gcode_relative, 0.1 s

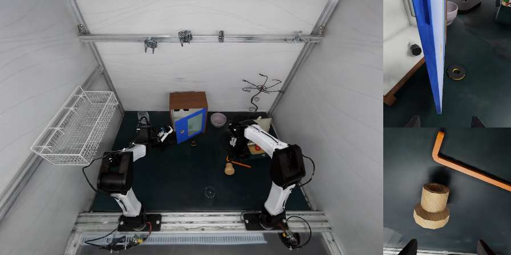R 282 -192 100, -20 2 -98, 6 -100 -4, 59. L 415 169 114, 48 -76 -43, -84 -54 0, 50. Camera -130 65 883, 64 -1 -77, -1 -100 1

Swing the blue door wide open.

T1 G91 G1 X-1.8 Y1.3 Z-6.2 A-0.1 B0.1 C-0.1 S60.3
T2 G91 G1 X0.8 Y0.1 Z0.4 A0.0 B0.0 C0.0 S49.8
